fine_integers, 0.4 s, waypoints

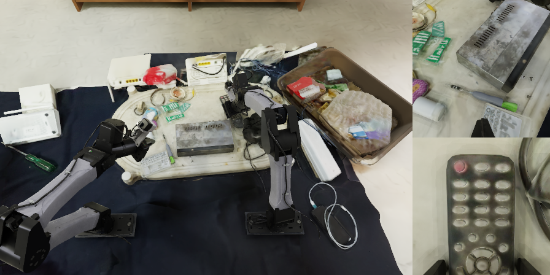R 497 -187 16, 34 14 -93, 37 -93 0, 68. L 273 143 140, 50 -58 -65, -76 -65 0, 0. Camera -115 -49 916, 46 -1 -89, -1 -100 1
49673,-18744,1647,-29598,-5712,-5704,6760,27311,14271,14038,23385,-10672,10837,0

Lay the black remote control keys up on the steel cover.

49606,-18737,1680,-29594,-5753,-5654,5136,27313,14270,14007,23383,-10672,10840,0
